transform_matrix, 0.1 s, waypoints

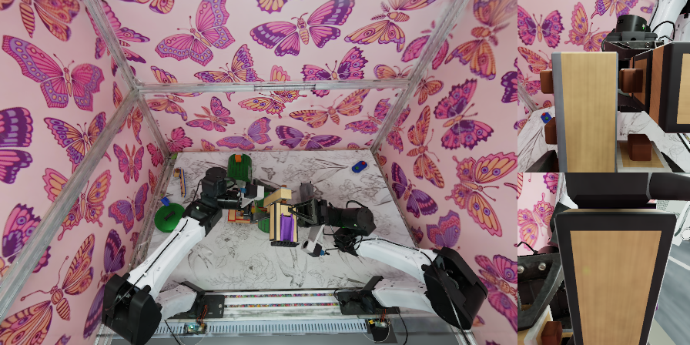R 176 -10 364, -6 92 38, -28 -38 88, 31. L 224 28 327, -4 -99 -10, -96 7 -27, 74. Camera -105 73 888, 62 0 -78, -2 -100 -1
right matrix: -0.959 -0.278 -0.056 0.176 0.057 -0.381 0.923 -0.010 -0.278 0.882 0.381 0.364; gripper: 0.031
left matrix: -0.279 -0.959 -0.044 0.224 -0.079 0.069 -0.994 0.028 0.957 -0.274 -0.095 0.327; gripper: 0.074

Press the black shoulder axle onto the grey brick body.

right matrix: -0.962 -0.272 -0.024 0.181 0.084 -0.380 0.921 -0.010 -0.260 0.884 0.389 0.365; gripper: 0.000
left matrix: -0.272 -0.961 -0.040 0.224 -0.085 0.066 -0.994 0.029 0.959 -0.267 -0.099 0.327; gripper: 0.033
